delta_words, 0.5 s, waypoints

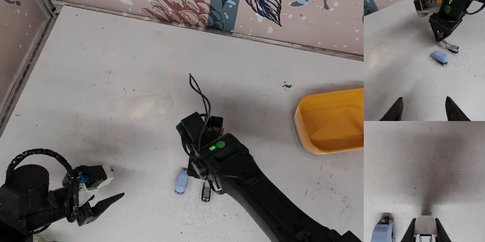R 74 722 148, 6 99 14, 99 -4 -16, 25. L -151 634 92, 72 56 40, 48 1 -88, 58. Camera 760, 0 93 36, 100 0 0

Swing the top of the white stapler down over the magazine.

R left 8 up 17 tipaway 29 cw 2 tipright 4 close 10 L up 1 tipaway 0 close 1
